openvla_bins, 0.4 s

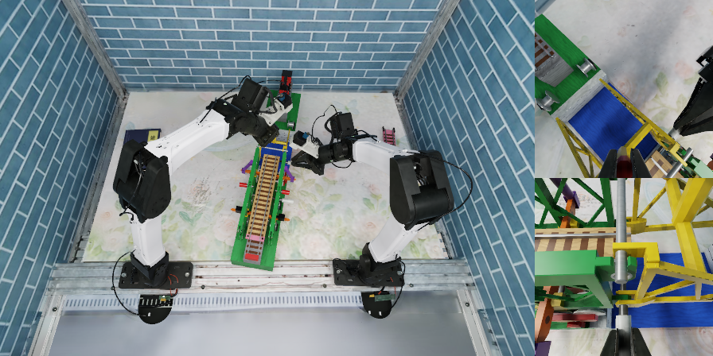R 90 -51 932, -80 17 58, 19 -85 50, 11. L 21 -138 885, 52 5 86, 57 72 -39, 12. Camera 890, 2 -49 -87

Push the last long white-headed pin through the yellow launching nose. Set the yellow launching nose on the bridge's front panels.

129 129 129 125 131 128 85 129 129 127 128 128 129 85
